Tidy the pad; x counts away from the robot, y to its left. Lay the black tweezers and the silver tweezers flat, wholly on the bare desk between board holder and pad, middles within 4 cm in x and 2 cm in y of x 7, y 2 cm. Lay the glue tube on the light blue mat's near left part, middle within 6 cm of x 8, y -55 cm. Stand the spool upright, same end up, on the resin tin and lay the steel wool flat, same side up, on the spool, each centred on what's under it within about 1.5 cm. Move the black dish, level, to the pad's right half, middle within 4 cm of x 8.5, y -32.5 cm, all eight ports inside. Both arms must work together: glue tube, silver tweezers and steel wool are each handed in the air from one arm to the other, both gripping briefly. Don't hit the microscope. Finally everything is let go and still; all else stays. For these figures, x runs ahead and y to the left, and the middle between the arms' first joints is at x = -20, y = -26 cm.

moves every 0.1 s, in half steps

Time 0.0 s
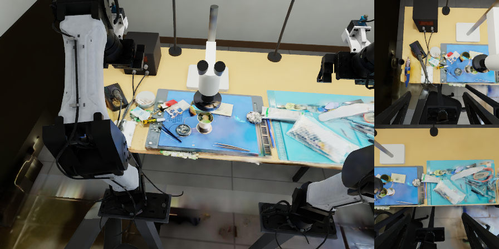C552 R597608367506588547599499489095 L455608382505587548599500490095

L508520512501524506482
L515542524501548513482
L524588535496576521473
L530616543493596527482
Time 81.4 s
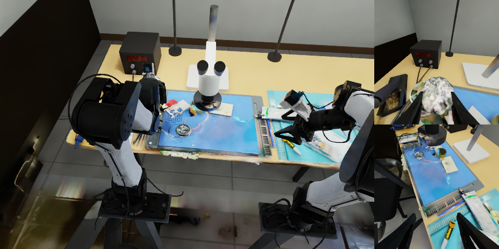C552 R572653364438569538551499586076 L464653418488523597599502512050

R504508485494502496500 L428532535502456499500
R503508488494502496500 L452548511496474502500
R502506490 L467538504496484502500
R500504496 L477510504503488501500
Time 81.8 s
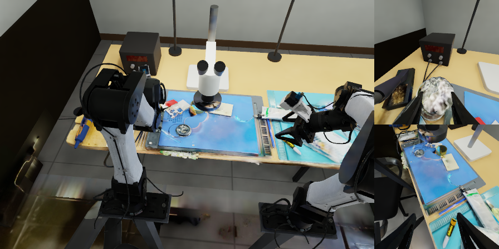C552 R572654363439570537551500586076 L459661420477529593597503523050

R500502496 L480498505506490499500
L483496506507492501500
L485496505505494502500
L485498505505494502500
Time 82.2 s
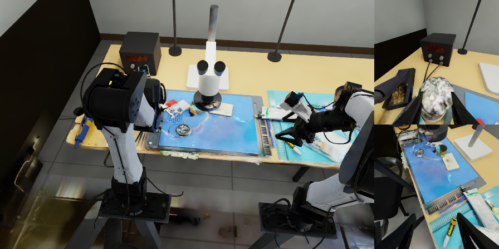C552 R572654362439571536551500586076 L459660420476528593597502524050

L484498503504494500500
L484498503504494500500
L484500503503494501500
L486498504503494503500
L486498504503494503500
L486500504503494503500
L486500504503494503500
L486498502503494503500
L486498504503494503500
L486498504503494503500
L486498502503494503500
L486498502503494503500
L486498504503494503500
L486498504503494503500
L486498504503494503500
L486498502503494503500
L486498504503494503500
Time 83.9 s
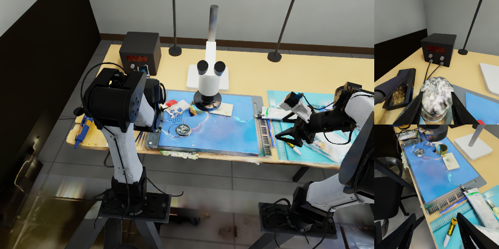C552 R572654362439571536551500586076 L458660420476527593597502525050

L488498503503494501500
L488498503
L488498503
L490498502
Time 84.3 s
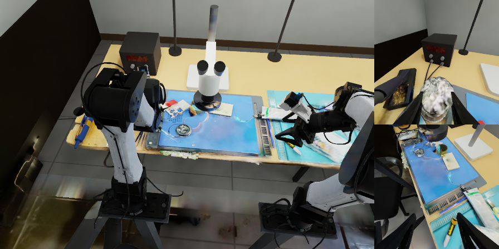C552 R572654362439571536551500586076 L458660420475527593597502525049

L490498502503496501525
L490498502503496501525
L490498502503496501516
L490498502
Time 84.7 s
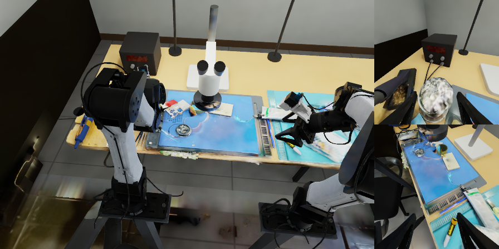C552 R572654362439571536551500586076 L458660420475527593597502525073

L490500502
L492500501
L493506485498496501500
L494508468494494501500
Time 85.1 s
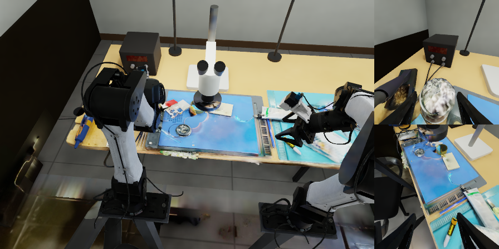C552 R572654362439571536551500586076 L457660420473527593596502527073

L502514440487494501500
L509514417482494499500
L532526400469500499500
L548544393457506497500
